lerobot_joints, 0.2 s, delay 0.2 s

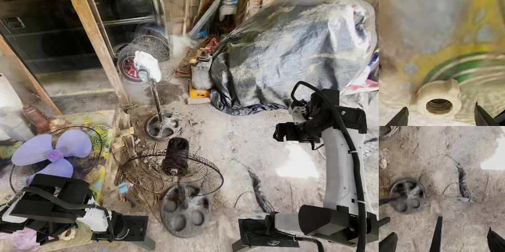R joints -14 78 99 -84 -6 -10, 279 -356 299, 46 1 -89, -2 -100 -2, 92. L joints 92 88 48 -56 -4 57, -21 524 28, -8 -9 -99, 57 -82 3, 67. Camera -122 0 812, 66 4 -75, 3 -100 -2
{"right_j1.pos": -13.7, "right_j2.pos": 78.4, "right_j3.pos": 99.1, "right_j4.pos": -84.4, "right_j5.pos": -6.3, "right_j6.pos": -10.4, "right_grip.pos": 100, "left_j1.pos": 91.5, "left_j2.pos": 87.6, "left_j3.pos": 48.2, "left_j4.pos": -56.0, "left_j5.pos": -4.1, "left_j6.pos": 57.1, "left_grip.pos": 73}

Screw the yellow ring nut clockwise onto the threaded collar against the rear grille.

{"right_j1.pos": -13.7, "right_j2.pos": 78.4, "right_j3.pos": 99.1, "right_j4.pos": -84.4, "right_j5.pos": -6.3, "right_j6.pos": -10.4, "right_grip.pos": 100, "left_j1.pos": 91.5, "left_j2.pos": 88.4, "left_j3.pos": 45.7, "left_j4.pos": -51.7, "left_j5.pos": -4.9, "left_j6.pos": 57.4, "left_grip.pos": 74}
